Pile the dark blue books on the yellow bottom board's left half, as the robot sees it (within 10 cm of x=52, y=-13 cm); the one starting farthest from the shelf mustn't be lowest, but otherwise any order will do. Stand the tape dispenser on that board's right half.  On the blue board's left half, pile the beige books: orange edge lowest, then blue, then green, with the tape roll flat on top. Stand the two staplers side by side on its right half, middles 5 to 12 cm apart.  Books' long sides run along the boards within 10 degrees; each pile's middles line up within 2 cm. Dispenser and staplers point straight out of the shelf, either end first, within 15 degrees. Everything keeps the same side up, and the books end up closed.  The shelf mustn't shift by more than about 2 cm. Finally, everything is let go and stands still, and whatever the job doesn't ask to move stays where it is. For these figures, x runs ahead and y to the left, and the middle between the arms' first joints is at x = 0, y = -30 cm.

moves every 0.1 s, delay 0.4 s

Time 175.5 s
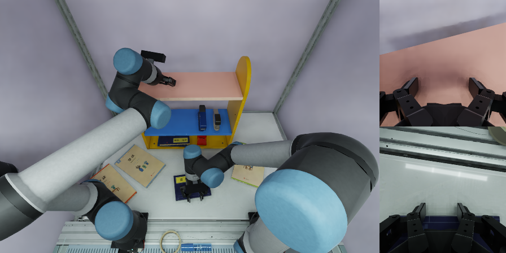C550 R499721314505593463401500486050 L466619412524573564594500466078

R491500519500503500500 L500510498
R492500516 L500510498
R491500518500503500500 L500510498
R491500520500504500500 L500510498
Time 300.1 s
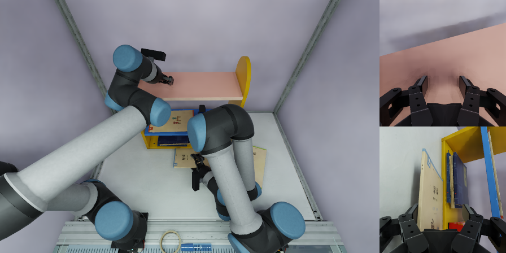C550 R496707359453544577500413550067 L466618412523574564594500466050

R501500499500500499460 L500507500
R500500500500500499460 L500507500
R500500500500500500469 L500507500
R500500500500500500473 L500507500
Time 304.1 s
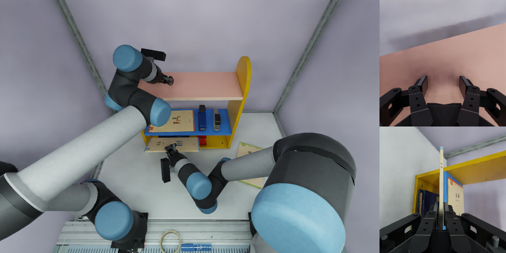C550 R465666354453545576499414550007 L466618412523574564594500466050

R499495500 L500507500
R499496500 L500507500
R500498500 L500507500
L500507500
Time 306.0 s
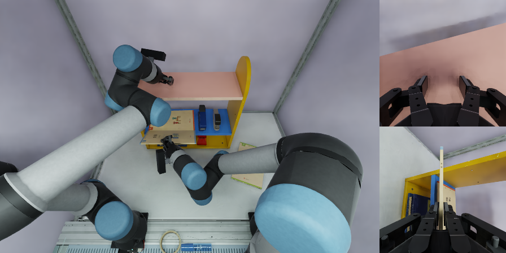C550 R462663362453543577500413549007 L466618412523574564594500466050

R499504524502500500493 L500507500
R499504525 L500507500
R499504526 L500507500
R499504526 L500507500
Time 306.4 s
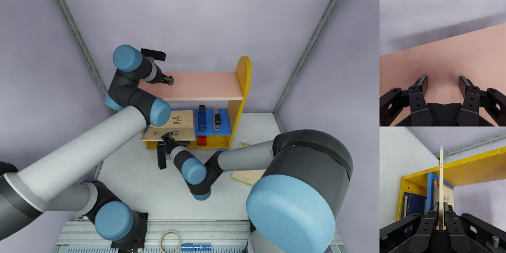C550 R462663367453542577500412548007 L466618412523574564594500466050

R499504526 L500507500
R500504520 L500507500
R500504521501500499493 L500507500
R500504521 L500507500
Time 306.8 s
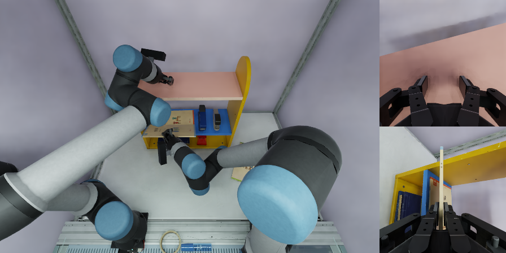C550 R462664372453541578500412547007 L466618412523574564594500466050

R499504523 L500507500
R499504524502500500493 L500507500
R499504525 L500507500
R499504526 L500507500
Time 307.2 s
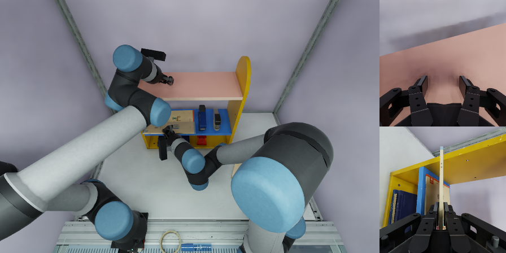C550 R462664377453541578500411547007 L466618412523574564594500466050

R500504526 L500507500
R500504526 L500507500
R500503520 L500507500
R500503520501500500493 L500507500
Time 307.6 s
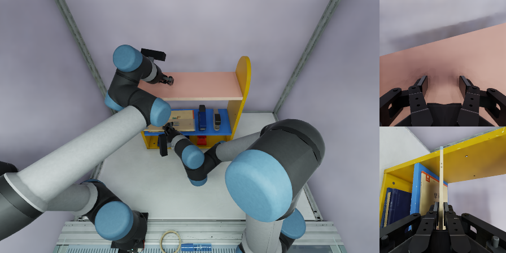C550 R462665383453540579500411545007 L466618412523574564594500466050

R500504521 L500507500
R499504523 L500507500
R499504524502500499493 L500507500
R499504525 L500507500
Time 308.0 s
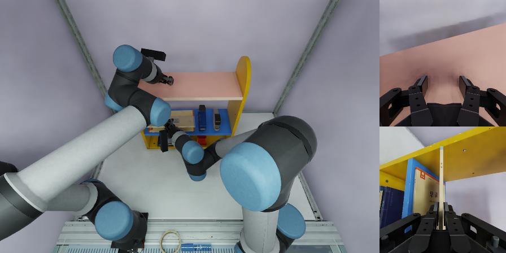C550 R462665388453539579500411545007 L466618412523574564594500466050

R499504526 L500507500
R500505526 L500507500
R500505526 L500507500
R500504520 L500507500
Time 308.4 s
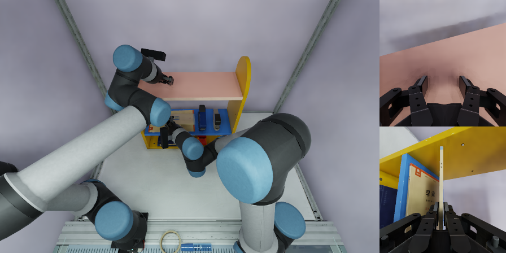C550 R462665393453538579500410544007 L466618412523574564594500466050

R500508514 L500507500
R500511509 L500507500
R500517503498500500517 L500507500
R500521500496500500517 L500507500
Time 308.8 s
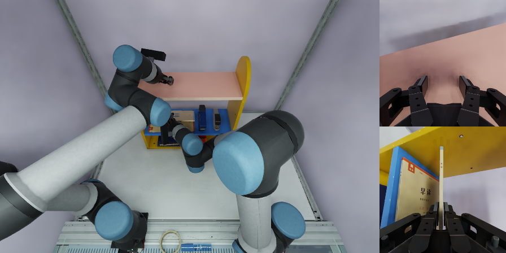C550 R462666399453538580500410543007 L466618412523574564594500466050

R500519499496500500517 L500507500
R500522497495500500521 L500507500
R500524496494500500518 L500507500
R500522497495500500500 L500507500
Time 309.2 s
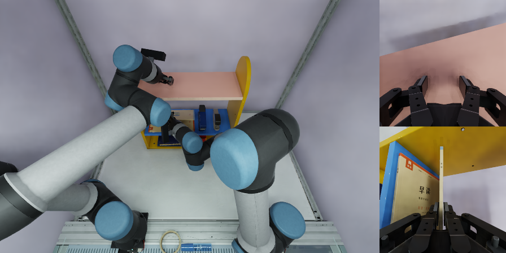C550 R462668401453538580500410543007 L466618412523574564594500466050

R501522493495500500505 L500507500
R501522490495500499500 L500507500
R501518485496500499500 L500507500
R501514481497500499500 L500507500
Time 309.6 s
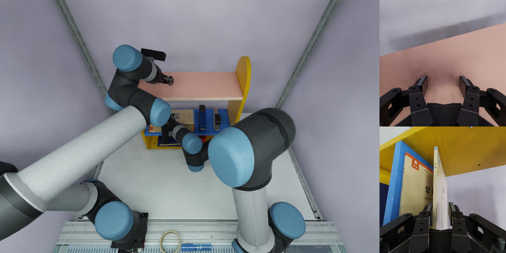C550 R461672400453540578501411546026 L466618412523574564594500466050

R501510479 L500507500
R501507477 L500507500
R501505476 L500507500
R500503476 L500507500
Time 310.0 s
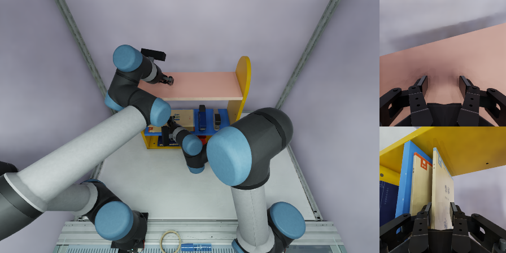C550 R462676398453543577500413549029 L466618412523574564594500466050

R500497474 L500507500
R500491473 L500507500
R501472465500500500540 L500507500
R501456458499500500540 L500507500
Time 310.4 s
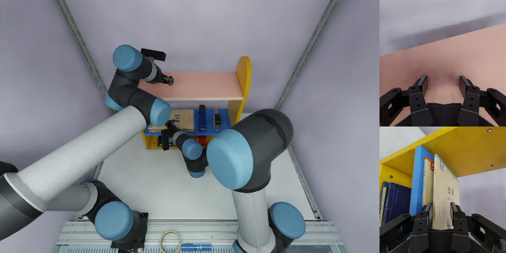C550 R462677393453544577500413550029 L466618412523574564594500466050

R501460465499500500540 L500507500
R501470474499500500540 L500507500
R501483484499500500540 L500507500
R501493491500500500533 L500507500
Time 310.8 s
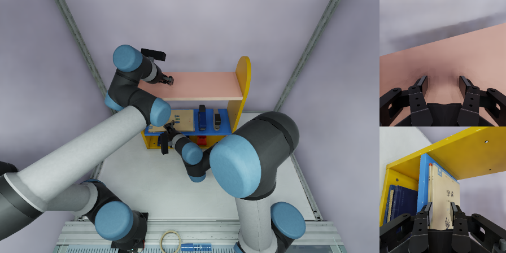C550 R461673386453544577500413549029 L466618412523574564594500466050

R501499495500500499519 L500507500
R501501497500500499515 L500507500
R501502498499500499511 L500507500
R501502499 L500507500
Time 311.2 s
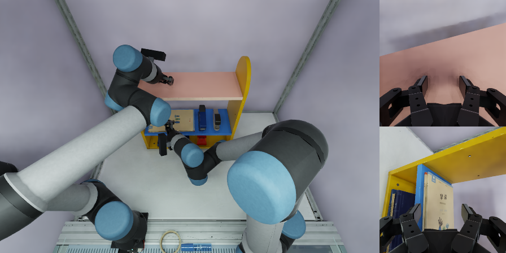C550 R461665381453544577501413550069 L466618412523574564594500466050

L500507500
L500507500
L500507500
L500507500
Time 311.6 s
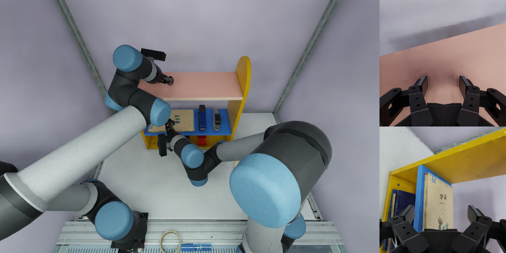C550 R462665380453544577500413550083 L466618412523574564594500466050

L500507500
L500507500
R508500504500501499500 L500507500
R530500512500504494500 L500507500
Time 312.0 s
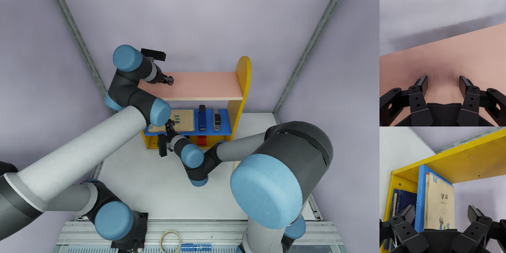C550 R462665380453545576500414551084 L466618412523574564594500466050

R564501521499508487500 L500507500
R604503527496512480500 L500507500
R642509526493515472500 L500507500
R620508518493513477500 L500507500
R640516506490514473500 L500507500
R603514499492511481500 L500507500
R623522486488512477500 L500507500
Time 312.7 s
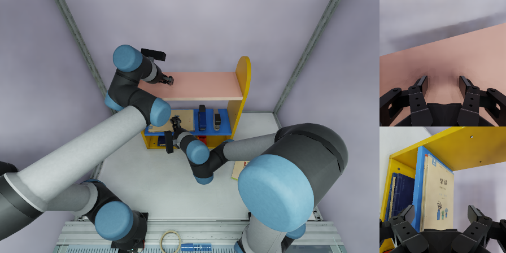C550 R479666385464551578494415552084 L466618412523574564594500466050

R637532470484514475500 L500507500
R613528471486511480500 L500507500
R619537457482512479500 L500507500
R613543445480511480500 L500507500
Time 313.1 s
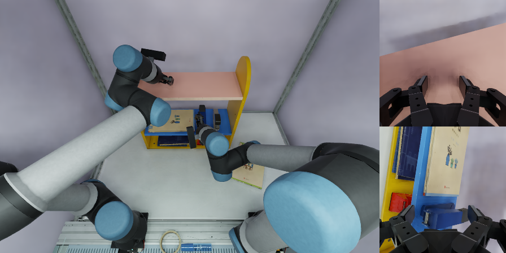C550 R509669387484562577483421559084 L466618412523574564594500466050

R586536454484509485500 L500507500
R580539448483508486500 L500507500
R565537450484507489500 L500507500
R551532457486506492500 L500507500
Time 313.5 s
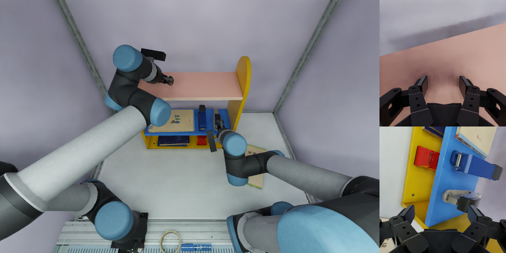C550 R539676379504572569477434571084 L466618412523574564594500466050

R535523469490504494500 L500507500
R521515480494503497500 L500507500
R511508489497501498500 L500507500
R505504494 L500507500
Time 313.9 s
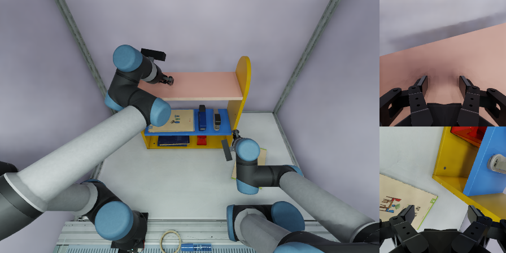C550 R557685367517580558475447581084 L466618412523574564594500466050

R502502497 L500507500
R501502498 L500507500
R500501499 L500507500
L500507500
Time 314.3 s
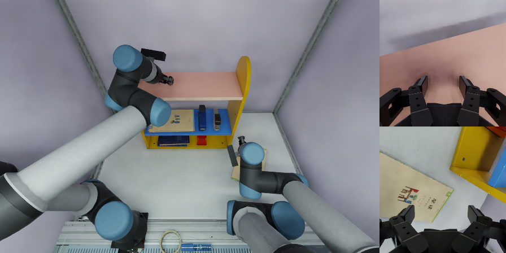C550 R562689363520582553476451584084 L466618412523574564594500466050

L500507500
R504500505498500499500 L500507500
R516501516494501496500 L500507500
R533504532488501492500 L500507500
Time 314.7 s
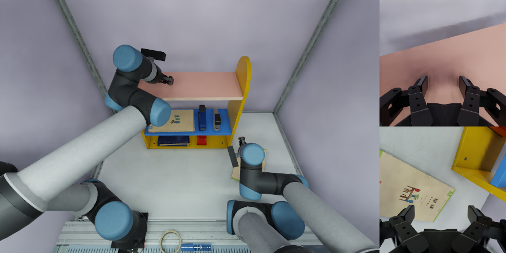C550 R562689362520582553476452584084 L466618412523574564594500466050

R554510549482501488500 L500507500
R574519563475501485500 L500507500
R591530570470500484500 L500507500
R601542571467499485500 L500507500
R581536554474499489500 L500507500
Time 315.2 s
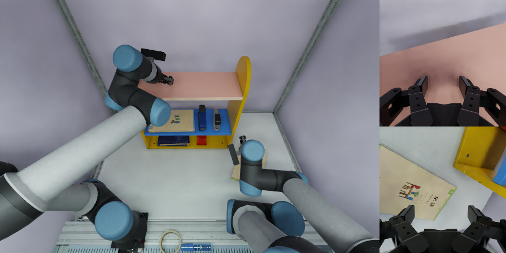C550 R567690366524585548474458587084 L466618412523574564594500466050

R579542547475498491500 L500507500
R571541538477498494500 L500507500
R559536529481498495500 L500507500
R542527521487499497500 L500507500
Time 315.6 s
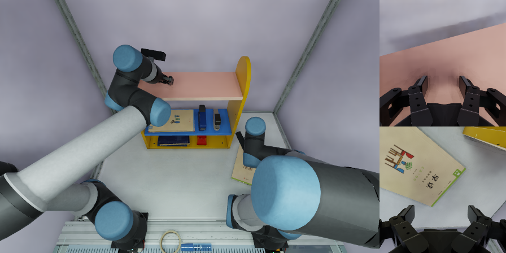C550 R588697382535590526470484594084 L466618412523574564594500466050

R527517513492499498500 L500507500
R515509508496500499500 L500507500
R507504505 L500507500
R504502503 L500507500
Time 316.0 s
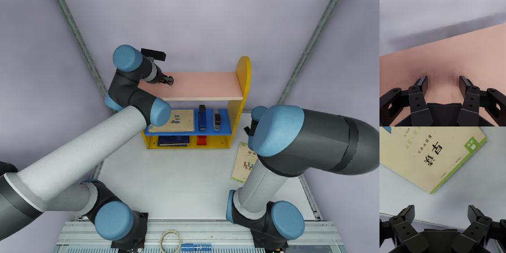C550 R604706390540591511468503595084 L466618412523574564594500466050

R502501503 L500507500
R501500502 L500507500
L500507500
L500507500
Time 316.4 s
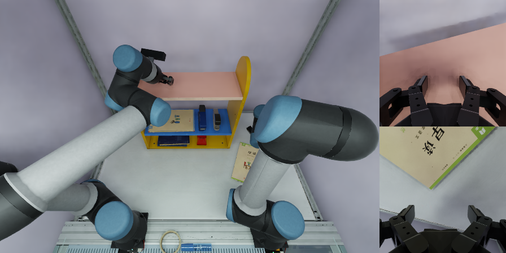C550 R607708391541591507468506595084 L466618412523574564594500466050

L500507500
L500507500
L500507500
R500505499500500500460 L500507500
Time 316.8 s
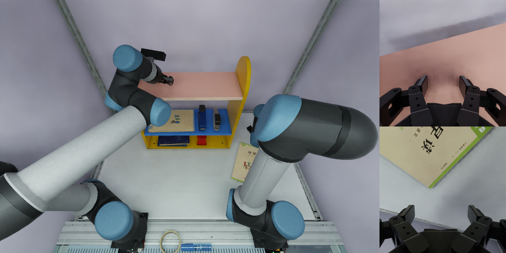C550 R607708392541591507468507595084 L466618412523574564594500466050

R500509499500500500460 L500507500
R500513498500500500460 L500507500
R500516497 L500507500
R500516497500500500460 L500507500
R500516497500500500460 L500507500
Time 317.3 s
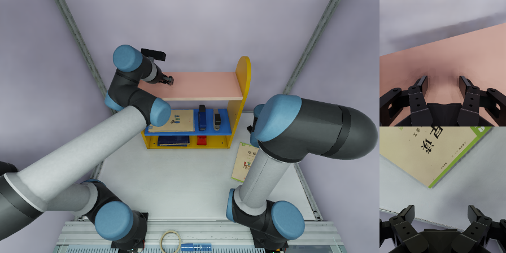C550 R607709392541591507469506595084 L466618412523574564594500466050

R500515497500500500460 L500507500
R500514497500500500460 L500507500
R500513497500500500460 L500507500
R500511497500500500471 L500507500
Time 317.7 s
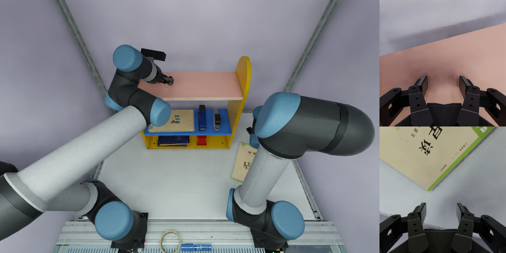C550 R607712392541591508469506595044 L466618412523574564594500466050

R500509497499500501484 L500507500
R500506497499500501494 L500507500
R500505497 L500507500
R500505497 L500507500
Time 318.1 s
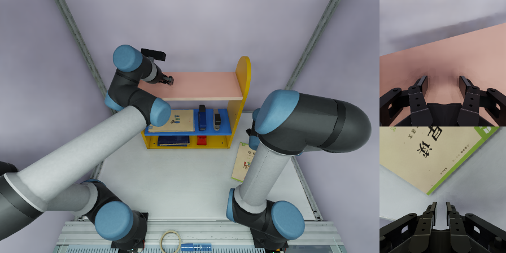C550 R608715392541591508469506595006 L466618412523574564594500466050

R500506498 L500507500
R499507498 L500507500
R499507499 L500507500
R499506499 L500507500
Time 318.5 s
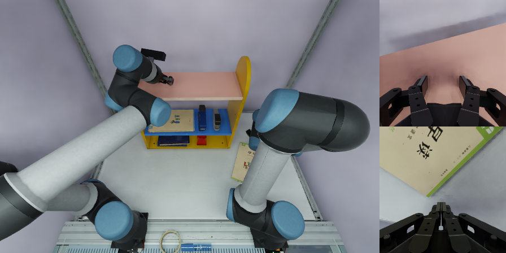C550 R608716392540591507469506595001 L466618412523574564594500466050

R499506499 L500507500
R499505499 L500507500
R499505499 L500507500
R499505499 L500507500
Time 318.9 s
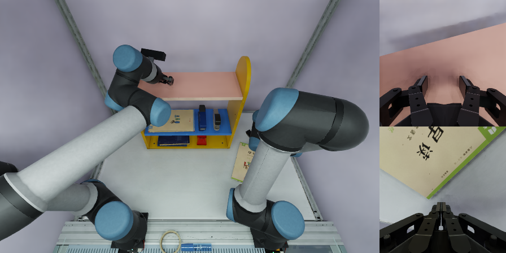C550 R608717391540591507469506595001 L466618412523574564594500466050

R499504499 L500507500
R499504499 L500507500
R499504499 L500507500
R499505499 L500507500
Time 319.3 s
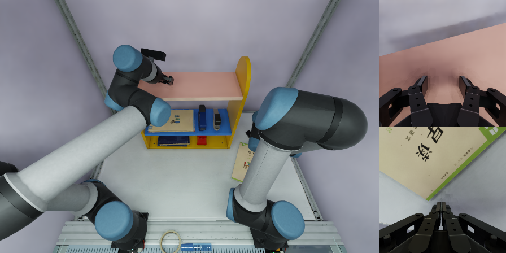C550 R608718391540591507469506595001 L466618412523574564594500466050

R499505499 L500507500
R499505499 L500507500
R499505499 L500507500
R499504499 L500507500
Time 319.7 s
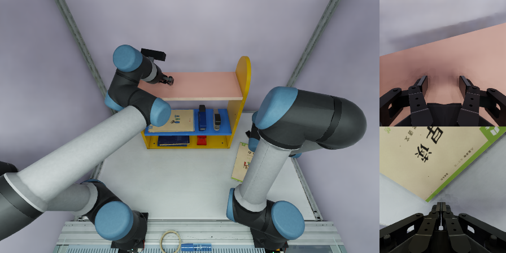C550 R608719391540591507469506595001 L466618412523574564594500466050

R499503499 L500507500
R499502499 L500507500
R499501499 L500507500
L500507500
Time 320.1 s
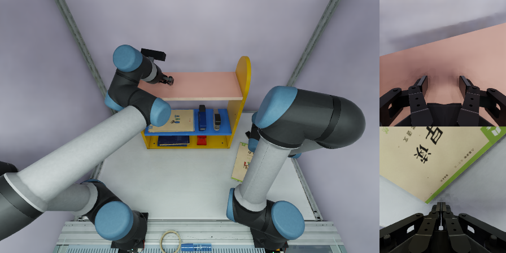C550 R608720391540591507469506595001 L466618412523574564594500466050

L500507500
L500507500
L500507500
L500507500
R500500500 L500507500
L500507500
L500507500
R500501500 L500507500
L500507500
L500507500
L500507500
R500501500 L500507500
L500507500
R500501500 L500507500
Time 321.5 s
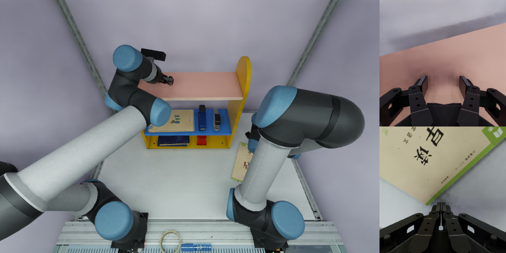C550 R608721391540591507469507595001 L466618412523574564594500466050

R500501500 L500507500
L500507500
R500501500 L500507500
L500507500
R500501500 L500507500
L500507500
R500501500 L500507500
L500507500
R500501500 L500507500
L500507500
R500501500 L500507500
L500507500
R500501500 L500507500
L500507500
R500500500 L500507500
L500507500
R500499499 L500507500
R500498499 L500507500
R499497499 L500507500
R500497499 L500507500
R500497500 L500507500
R500497500 L500507500
R499496498 L500507500
R498495496 L500507500
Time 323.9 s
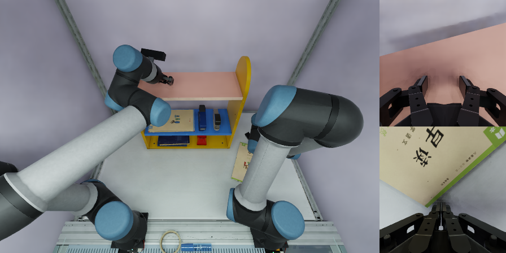C550 R608722391540591507469507595001 L466618412523574564594500466050

R498496490 L500507500
R499497484501502499499 L500507500
R499498486 L500507500
R500498483501504499499 L500507500
